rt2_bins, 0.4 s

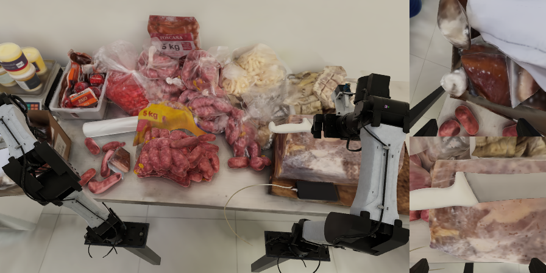R 275 -355 306, 43 0 -90, -1 -100 0, 94. L 185 592 206, -13 31 -94, 92 38 -1, 74. Camera -159 -8 914, 54 4 -84, 6 -100 0

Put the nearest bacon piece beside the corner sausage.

0 128 128 128 128 128 128 1 126 160 91 131 145 124 57
